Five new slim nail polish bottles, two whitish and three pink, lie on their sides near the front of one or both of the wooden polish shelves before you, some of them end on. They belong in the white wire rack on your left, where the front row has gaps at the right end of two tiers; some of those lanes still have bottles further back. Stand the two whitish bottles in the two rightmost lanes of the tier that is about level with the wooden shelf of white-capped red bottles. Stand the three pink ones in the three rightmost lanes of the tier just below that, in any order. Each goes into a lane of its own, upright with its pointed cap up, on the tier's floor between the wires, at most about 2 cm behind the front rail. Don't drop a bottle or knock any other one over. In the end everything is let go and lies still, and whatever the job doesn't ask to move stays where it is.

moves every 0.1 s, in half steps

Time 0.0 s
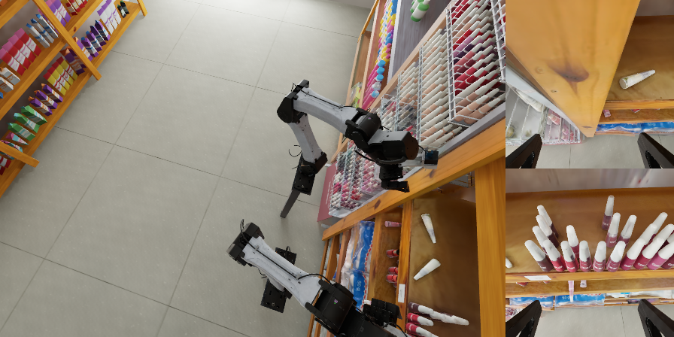C567 R587681217579555473465503406095 L620682324577559476470500405095

R507500505500502498487
R516502509497502496487
R537510533496498493479
R558516556496492489485
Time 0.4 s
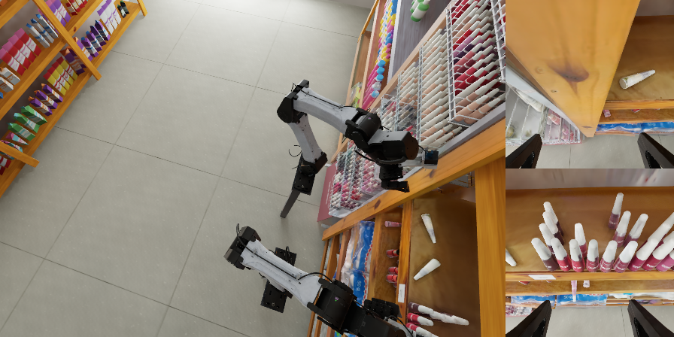C567 R590684222579556476469502405072 L620682324577559476470500405095

R579524586497482486479
R590524600497478484486
R596528609499476484485
R600530612501474484491
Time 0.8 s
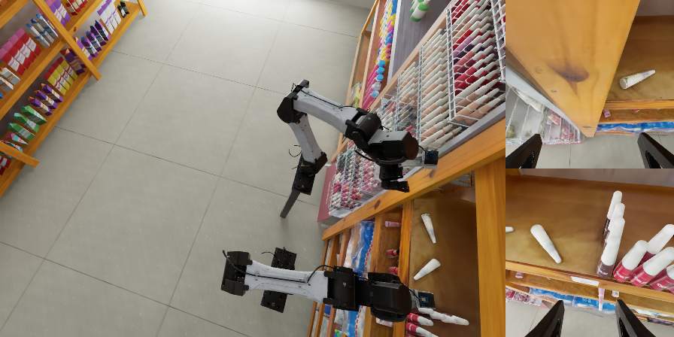C567 R603692242583556492489501401049 L620682324577559476470500405095

R592528592502480487495
R585522575502482489500
R568508541502492489500
R551502522502496491500
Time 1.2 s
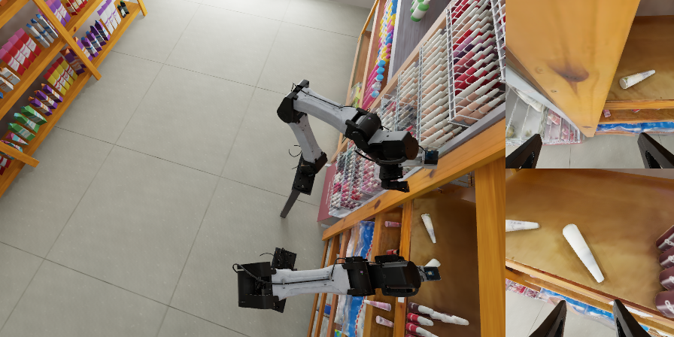C567 R614700254582557502501501400046 L620682324577559476470500405095

R532492508502500491500
R521486502502502491500
R515480503502502491500
R513480502502502491500
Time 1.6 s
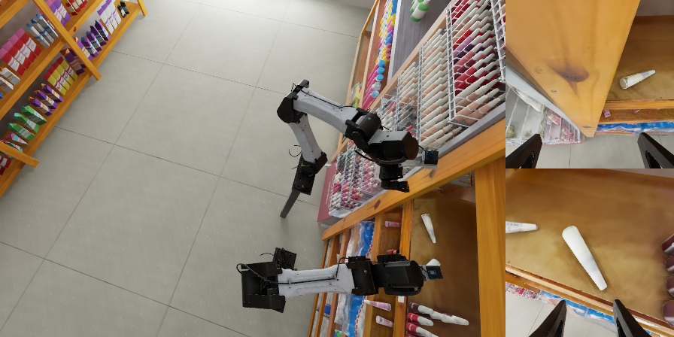C567 R615701254582557502501501400046 L620682324577559476470500405095

R513482502502502491500
R513482502502502491500
R513484502500502492500
R509486502
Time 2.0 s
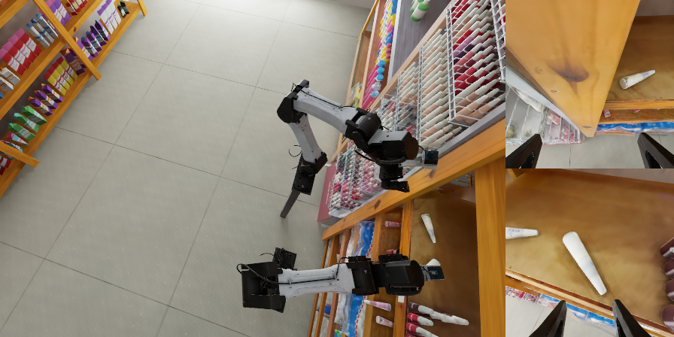C567 R617699255584555501501502400046 L620682324577559476470500405095

R504490501
R502492500
R502494500
R500496500
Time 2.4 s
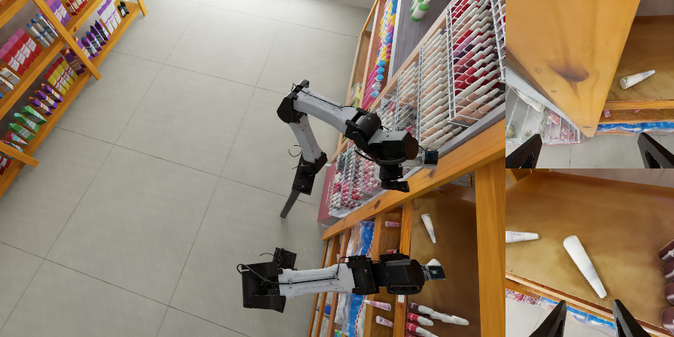C567 R617698255584554501500502400046 L620682324577559476470500405095

hold
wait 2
R508500500500498500500
R518498500502498498500
R534502497
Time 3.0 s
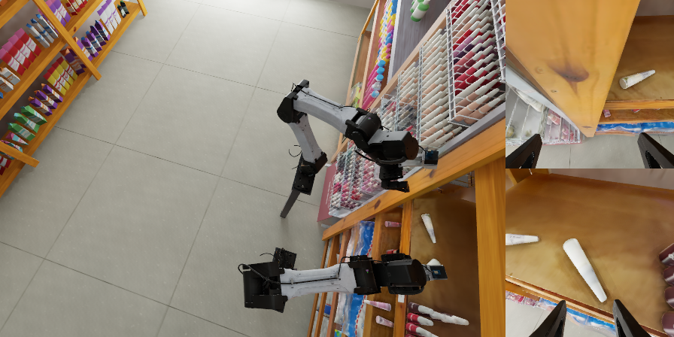C567 R619698255585553501500502400046 L620682324577559476470500405095

R544508495501496496500
R538518494
R527524492499498496500
R514528497500496498500
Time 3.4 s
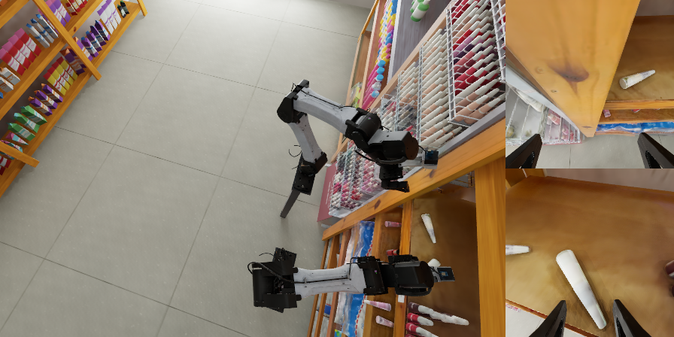C567 R624700254586552501499502400046 L620682324577559476470500405095

R502540500498496502500
R496544499499496506500
R492542500498496509500
R494532499499496506460
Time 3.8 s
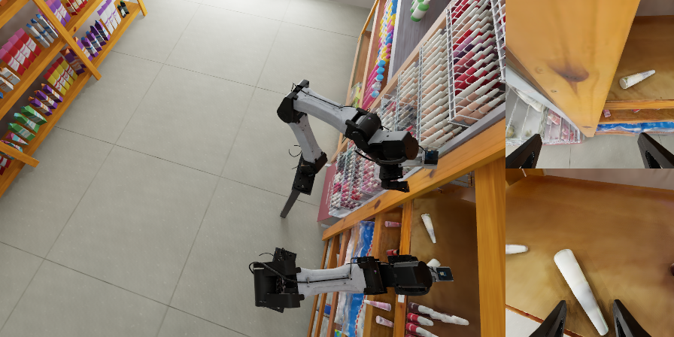C567 R625702254586551501499502400036 L620682324577559476470500405095

R494528499499496506460
R492530500499496506475
R489534498498496509489
R489532498498498509489
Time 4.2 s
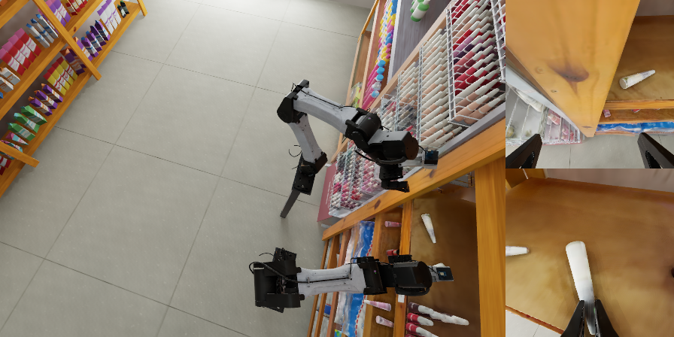C567 R625702254587550501500502400011 L620682324577559476470500405095

R489530498498498509489
R489530498498498511490
R487530498498498513490
R487530498498500513490
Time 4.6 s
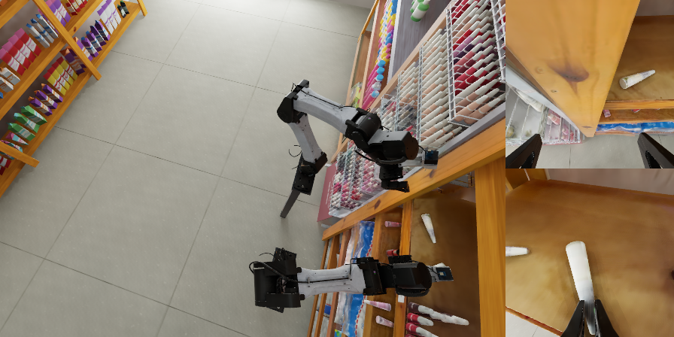C567 R626701254587549502501502400011 L620682324577559476470500405095

R487530498500500512490
R487530498500500512490
R487530498500500512490
R481528498499500515490
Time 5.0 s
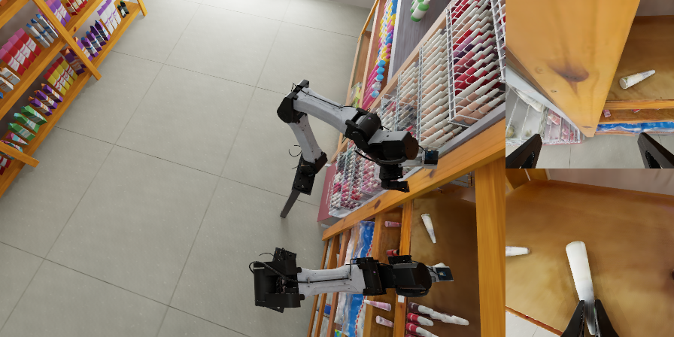C567 R626701254587549502501502400011 L620682324577559476470500405095

R477524498499500516490
R473508497499500516490
R471492498499502516490
R477478498500502510490
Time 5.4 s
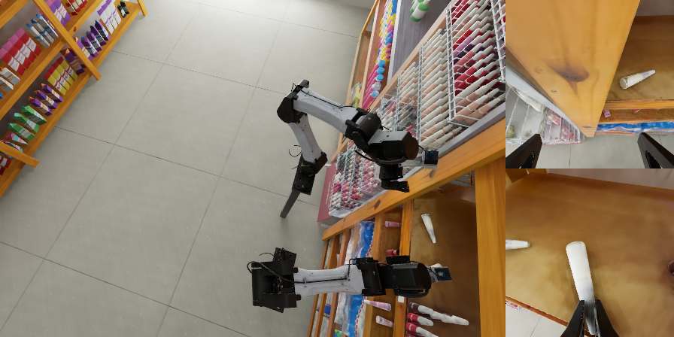C567 R623702254585553502501502400011 L620682324577559476470500405095

R486462501500500502490
R495464503
R500462502
R505462503500500492490
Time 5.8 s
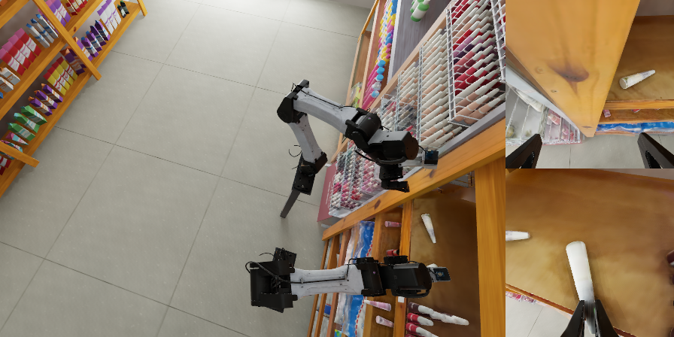C567 R621702253582557502501501400011 L620682324577559476470500405095

R507462503500500492490
R507462503500500492490
R507462503502500489490
R509462502502500489490
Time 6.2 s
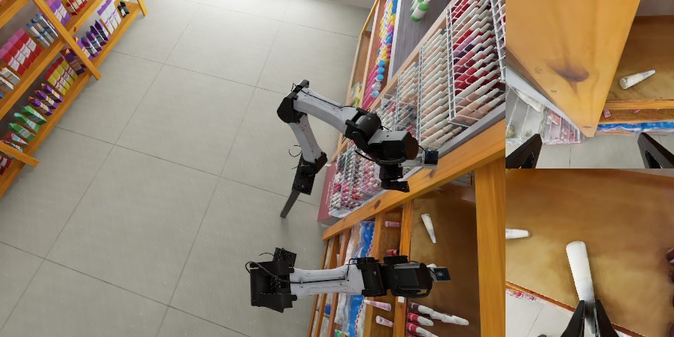C567 R620702253581558502501501400011 L620682324577559476470500405095

R511464502502500487490
R513464502502500487490
R513464502501500485490
R515466501501500485490
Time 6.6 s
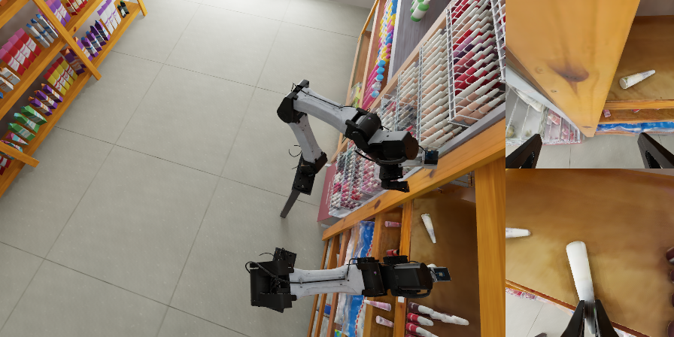C567 R620702253581559502501501400011 L620682324577559476470500405095

R515466501501500485490
R512468500502500487490
R512470500502500487490
R508480500500500492490
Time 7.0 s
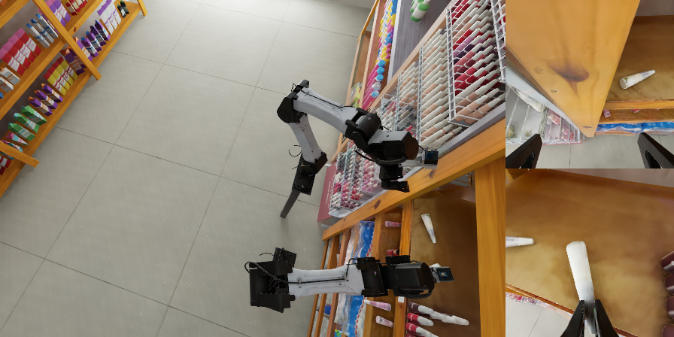C567 R621698253583555502501501400011 L620682324577559476470500405095

R506490501
hold
hold
R500504500
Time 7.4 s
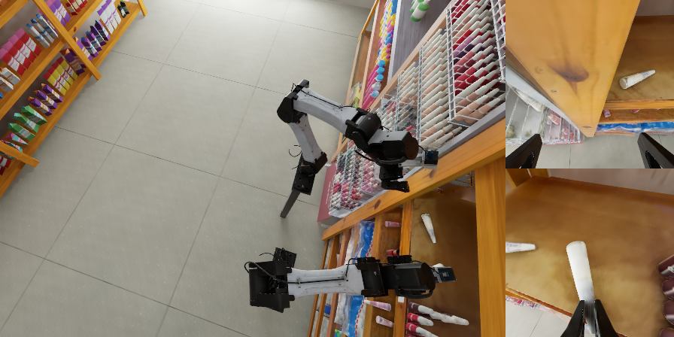C567 R622697254584554502501502400011 L620682324577559476470500405095

R500506500
R500506500
R500506500
R500506500
R500506500
R500504500
R500504500
R486508501501502504490 L501494494504508489490
R474512501501504506490 L504488489506514478490
R441520510507506515490 L498490478514530460484
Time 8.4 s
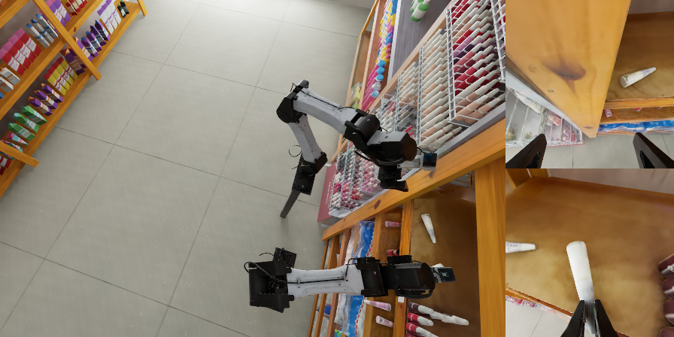C567 R621697254584554502501502400011 L620684324578557474466504406083

R412528518513510524490 L490482471518544445489
R401534545530512539490 L474488464523556432483
R404544560543514552490 L467490460524564426488
R428540580556516566490 L458498451525570421483
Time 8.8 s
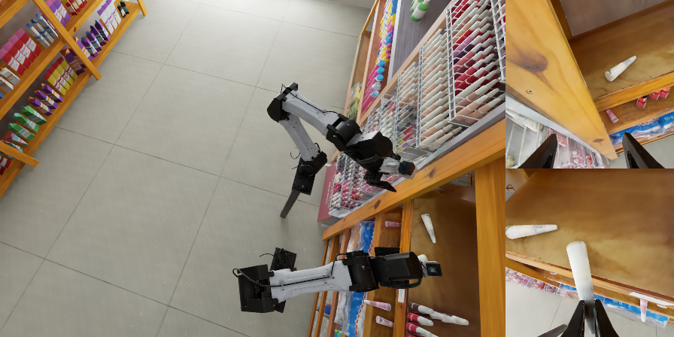C567 R610697262577563508497517401011 L615689322582539459447526419062

R448526594566516572490 L455496448525574420489
R462520604570516576490 L450496447526576417484
R461522608571514579490 L445492450524578416489
R457520609572514581490 L442490455522578416485
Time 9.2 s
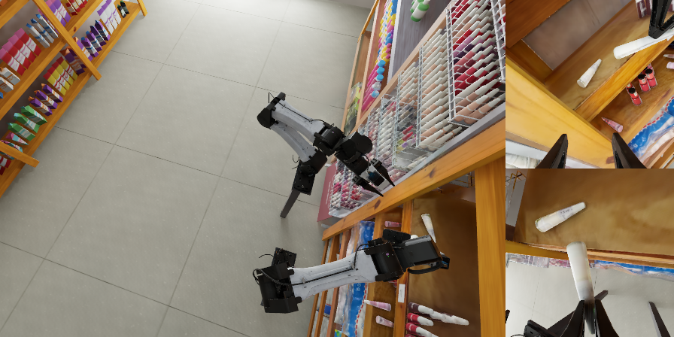C567 R609696278557577529482546413011 L609695318574521436438556445042

R457512611574512581490 L436492456522578416490
R457508611573512579490 L446498464518566427495
R459502612573510579490 L456502472516554438500
R464504605568508574490 L472498481510536457500
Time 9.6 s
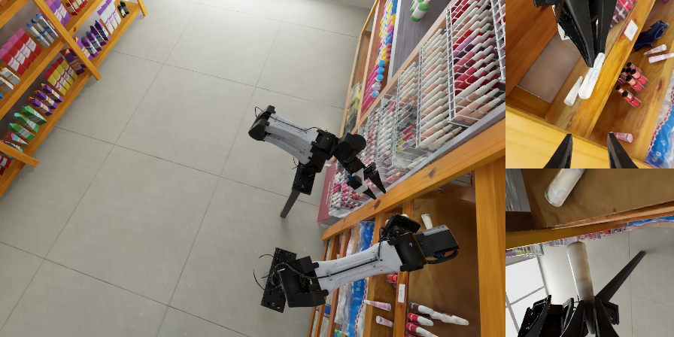C567 R608696294534577554460564434011 L605700315560510421445577468035

R468502596561506567490 L483494489505522473500
R471508569543504552490 L488488492500514482500
R475508550528502537490 L493490495500508488500
R482502530517500523490 L493492495498506492500
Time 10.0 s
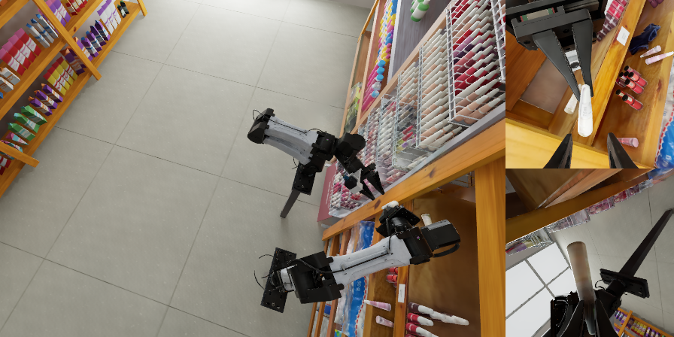C567 R606697304520571568443565449011 L604699314556507417449581472035

R486502519511498514490 L495494497499504494500
R486504511506498511490 L495494497
R487504509504496509490 L495494497
R487506507504496507490 L498496498
